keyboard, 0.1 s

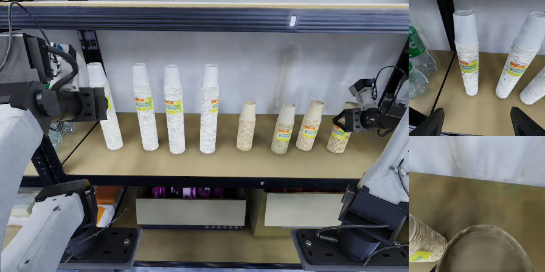R 446 327 614, -19 50 85, 98 2 20, 51. L -270 209 467, -7 39 92, 100 0 7, 78. Camera 430, 0 53 84, 100 -1 0

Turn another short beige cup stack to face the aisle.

R> f1 q3 x4
